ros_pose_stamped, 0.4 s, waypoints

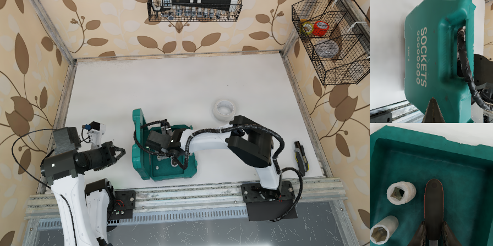R 208 70 24, 44 12 -89, 27 -96 0, 20. L 123 223 200, 45 -58 -68, 3 -75 66, 0. Camera -175 31 917, 49 -3 -87, -6 -100 0
right_pose: {position: {x: 0.2078, y: 0.0702, z: 0.0240}, orientation: {x: -0.964, y: -0.130, z: -0.231, w: 0.031}}
right_gripper: {position: 0.0196}
left_pose: {position: {x: 0.1235, y: 0.2229, z: 0.1998}, orientation: {x: 0.911, y: 0.096, z: 0.210, w: 0.341}}
left_gripper: {position: 0.0000}

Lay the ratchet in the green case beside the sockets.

right_pose: {position: {x: 0.2067, y: 0.0642, z: 0.0181}, orientation: {x: -0.966, y: -0.132, z: -0.221, w: 0.021}}
right_gripper: {position: 0.0074}
left_pose: {position: {x: 0.1229, y: 0.2225, z: 0.1994}, orientation: {x: 0.911, y: 0.097, z: 0.209, w: 0.341}}
